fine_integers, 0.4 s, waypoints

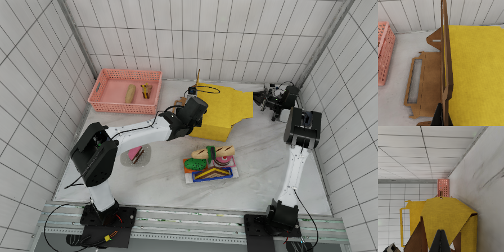R 584 -273 85, 47 88 -7, -2 -7 -100, 0. L 393 14 174, 82 -9 -57, -11 -99 0, 2. Camera -145 0 856, 56 3 -83, 5 -100 1
58431,-27287,8486,-16120,3950,-3898,0,39347,1376,17364,27322,-1545,14306,246

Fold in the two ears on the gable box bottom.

57716,-23320,8986,-16126,3971,-3855,0,39264,1359,17360,27373,-1491,14366,0
